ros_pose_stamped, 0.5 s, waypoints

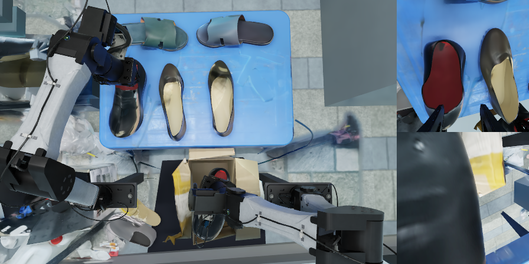R 38 -30 -10, 14 24 -96, 31 91 27, 8. L 348 198 126, 0 -19 -98, -11 -98 19, 45. Camera 157 -5 858, 5 1 -100, 0 -100 -1
right_pose: {position: {x: 0.0377, y: -0.0297, z: -0.0100}, orientation: {x: 0.163, y: 0.977, z: 0.130, w: 0.048}}
right_gripper: {position: 0.0080}
left_pose: {position: {x: 0.3480, y: 0.1981, z: 0.1264}, orientation: {x: 0.994, y: -0.056, z: 0.008, w: 0.095}}
left_gripper: {position: 0.0451}

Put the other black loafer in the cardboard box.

right_pose: {position: {x: 0.0151, y: -0.0525, z: -0.2288}, orientation: {x: 0.020, y: 0.996, z: 0.082, w: -0.002}}
right_gripper: {position: 0.0000}
left_pose: {position: {x: 0.3523, y: 0.1945, z: 0.1235}, orientation: {x: 0.993, y: -0.059, z: 0.009, w: 0.103}}
left_gripper: {position: 0.0460}
